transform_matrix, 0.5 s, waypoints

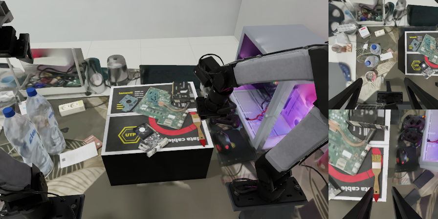R 261 -194 279, 34 2 -94, 4 -100 -1, 40. L 273 360 526, 47 2 -88, 1 -100 -2, 92. Camera -266 8 820, 73 -7 -68, -9 -100 0
right matrix: 0.940 0.039 0.340 0.261 0.034 -0.999 0.021 -0.194 0.340 -0.008 -0.940 0.279; gripper: 0.040
left matrix: 0.880 0.013 0.475 0.273 0.003 -1.000 0.022 0.360 0.475 -0.017 -0.880 0.526; gripper: 0.092

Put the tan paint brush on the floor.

right matrix: 0.940 0.012 0.340 0.260 0.012 -1.000 0.001 -0.173 0.340 0.003 -0.940 0.256; gripper: 0.039
